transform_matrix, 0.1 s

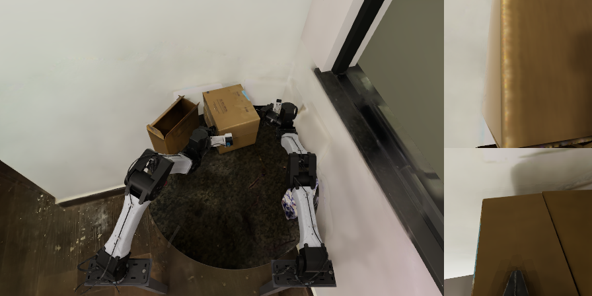R 706 -178 152, 64 76 -11, -14 -3 -99, 0. L 571 4 170, 90 -35 -27, -33 -12 -94, 0. Camera -116 -15 1114, 53 -2 -85, 0 -100 2
right matrix: 0.756 -0.137 0.641 0.706 -0.650 -0.033 0.759 -0.178 -0.083 -0.990 -0.114 0.152; gripper: 0.000
left matrix: -0.297 -0.327 0.897 0.571 -0.929 -0.120 -0.351 0.004 0.222 -0.937 -0.268 0.170; gripper: 0.000

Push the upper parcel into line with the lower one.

right matrix: 0.751 -0.150 0.643 0.707 -0.654 -0.038 0.755 -0.187 -0.089 -0.988 -0.127 0.150
left matrix: -0.304 -0.330 0.894 0.565 -0.926 -0.119 -0.359 0.013 0.225 -0.937 -0.269 0.169
